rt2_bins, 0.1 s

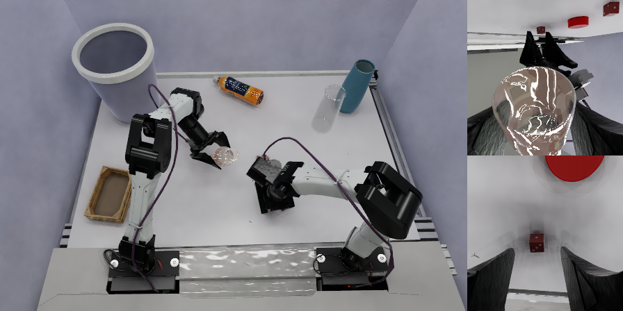R 164 -87 21, 22 5 -97, 18 -98 -1, 52. L 297 68 109, -51 -60 -61, 74 -68 6, 60. Camera -171 49 956, 50 -1 -87, -2 -100 0

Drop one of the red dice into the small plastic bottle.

0 128 128 128 128 128 128 101 128 128 128 128 128 128 88
